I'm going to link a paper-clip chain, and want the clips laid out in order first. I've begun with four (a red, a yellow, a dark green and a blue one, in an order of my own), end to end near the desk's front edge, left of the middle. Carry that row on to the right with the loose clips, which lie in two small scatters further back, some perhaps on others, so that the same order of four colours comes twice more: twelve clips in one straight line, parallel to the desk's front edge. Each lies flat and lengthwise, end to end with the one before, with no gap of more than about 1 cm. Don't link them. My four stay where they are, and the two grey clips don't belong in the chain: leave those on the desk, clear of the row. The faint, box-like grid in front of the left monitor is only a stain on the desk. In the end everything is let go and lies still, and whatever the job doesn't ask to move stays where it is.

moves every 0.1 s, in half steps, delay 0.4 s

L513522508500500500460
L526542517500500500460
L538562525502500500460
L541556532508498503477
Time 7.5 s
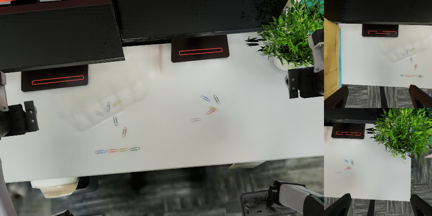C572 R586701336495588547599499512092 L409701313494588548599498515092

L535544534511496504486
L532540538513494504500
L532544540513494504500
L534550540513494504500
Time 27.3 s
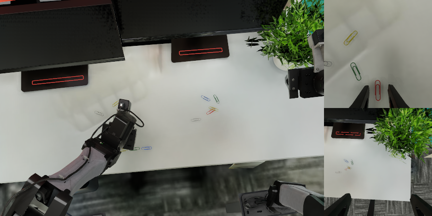C572 R586701336495588547599499512092 L467774322511586550598499481030

L490532478491500503500
L490530478491500503500
L493526483493500503500
L496516489
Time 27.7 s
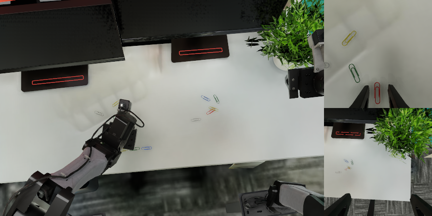C572 R586701336495588547599499512092 L467775322511586551598499481030

L499508494
L497508491
L497508491496500501471
L497508491496500501471
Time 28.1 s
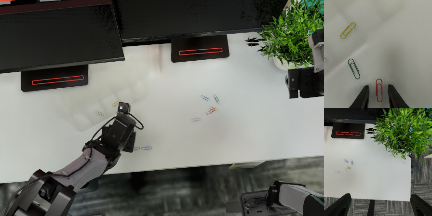C572 R586701336495588547599499512092 L466778320510587549598500481030

L497508491496500501488
L499508492496500501493
L501500496496500501493
L504492501496500501493
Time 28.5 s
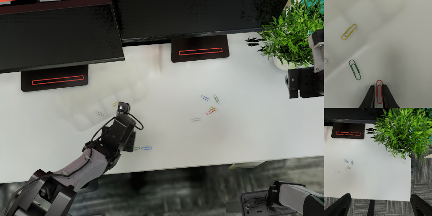C572 R586701336495588547599499512092 L466778321509586550598500481011

L502476498
L503462496
L502462498
L504462503
L507464509
L510462512505502497493
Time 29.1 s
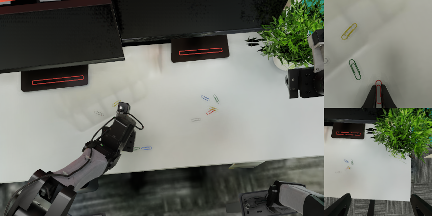C572 R586701336495588547599499512092 L466778321509586550598500482008

L510462514505502495493
L510462514505502495493
L511464518507500495493
L509472518509500495493
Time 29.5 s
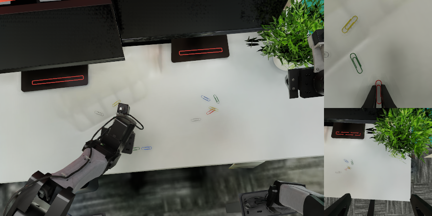C572 R586701336495588547599499512092 L465778318507589546598501482008

L504484513507500497493
L501496506
L499498504
hold
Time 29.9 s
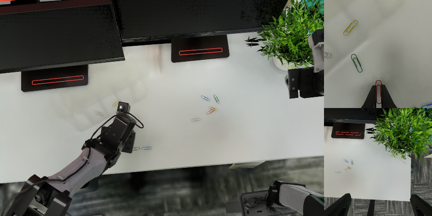C572 R586701336495588547599499512092 L466775319509588546598500481008

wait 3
L508490499502516500493
L515482497502532500493
L528478491502546500493
L537482486500554500493
L546490480498558502493
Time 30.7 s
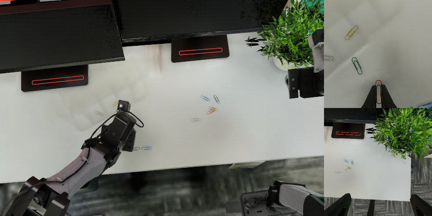C572 R586701336495588547599499512092 L466774320509588547598500481008

L553492477496560501493
L564494473498562502493
L569496467498562502493
L574502460495564503493
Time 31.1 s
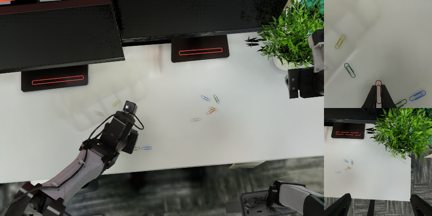C572 R586701336495588547599499512092 L470770319519587546592500462008

L574508458493564503493
L570518461493564505493
L566530459491564505493
L545530463491548505493
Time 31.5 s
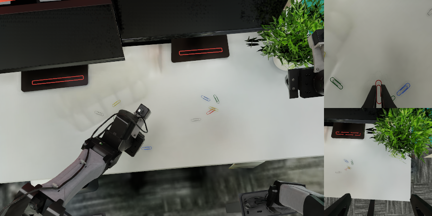C572 R586701336495588547599499512092 L479768316531586541579500439008

L541532464491548505493
L538532468493548505493
L533532473491540505493
L527536472491542503493
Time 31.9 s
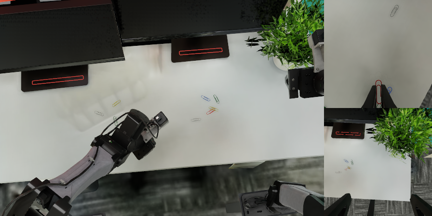C572 R586701336495588547599499512092 L489768313541586531558501419008

L519538473491542503493
L517538474491542503493
L510536477491542503493
L503534480491544503493
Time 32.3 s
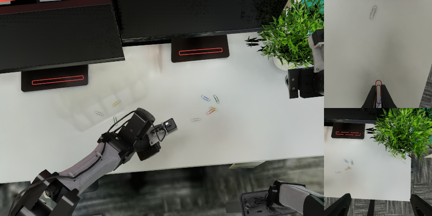C572 R586701336495588547599499512092 L494770311545586523542502409008

L498532479491542503493
L489534482489530502493
L487534480489520502493
L489530480487512502493
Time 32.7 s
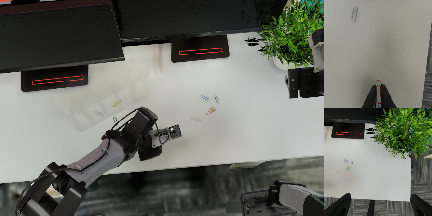C572 R586701336495588547599499512092 L496773309548586515524503403008

L491526480487508502493
L491526482487506504493
L491526482487504504493
L491526482485504503493
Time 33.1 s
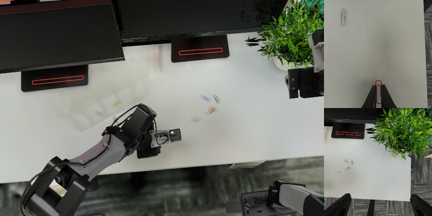C572 R586701336495588547599499512092 L496774309550586510512504401008

L491526482485502503493
L493522484487502504493
L495510491492502501493
L499502496
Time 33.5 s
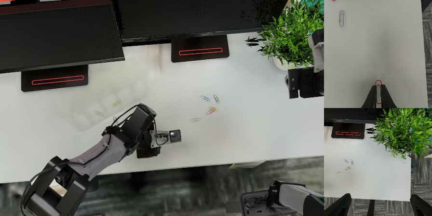C572 R586701336495588547599499512092 L496775309550586509510504401008

hold
hold
hold
hold
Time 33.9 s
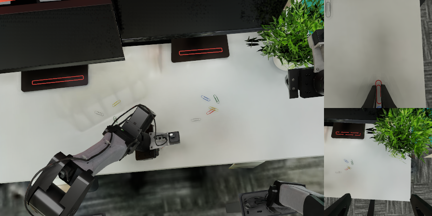C572 R586701336495588547599499512092 L495778307549587503509499400008

L500500500502500500523
L500500500502500500523
L500500500502500500518
hold
hold
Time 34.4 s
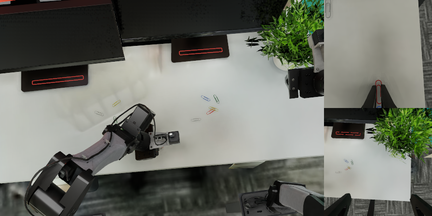C572 R586701336495588547599499512092 L495778307549587502508498400010

hold
L503492505
L507484509
L505470507
L503456505
L483454513500492502500
L469448527500484500500
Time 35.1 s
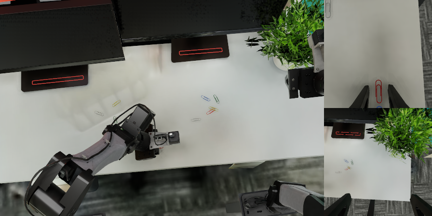C572 R586701336495588547599499512092 L495778307549587502508498400030

L451450550502476500500
L438456562502470498500
L443464559502472500500
L441470557502472500500
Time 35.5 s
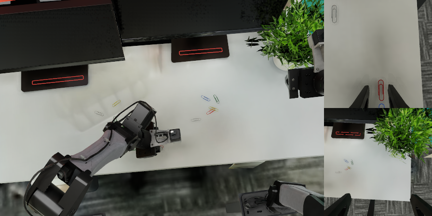C572 R586701336495588547599499512092 L495775308549587502509498400030

L443470561504470501500
L440474563504466501500
L438478566502462500500
L435482568502462500500
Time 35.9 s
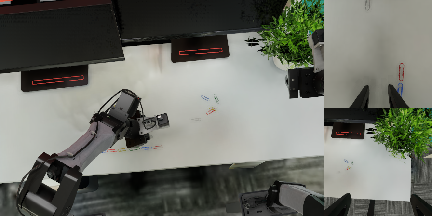C572 R586701336495588547599499512092 L486771317548587509522498403030

L435486568500462502500
L434502566499464504500
L439516558497468506500
L445522549497472506500
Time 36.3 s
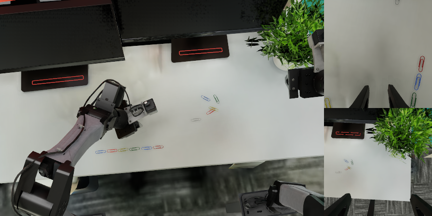C572 R586701336495588547599499512092 L477768326547587517537498407030

L453516547499476504500
L467506539501482504500
L475506538504484503500
L478512535504484503500
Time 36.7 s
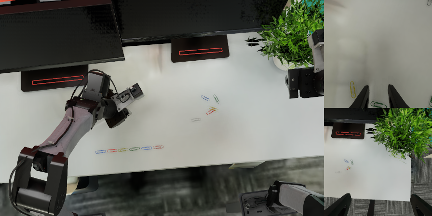C572 R586701336495588547599499512092 L468768335544586523550497414030

L478516533504484503500
L478514533506484503500
L478512533506486503500
L480510531508486503500
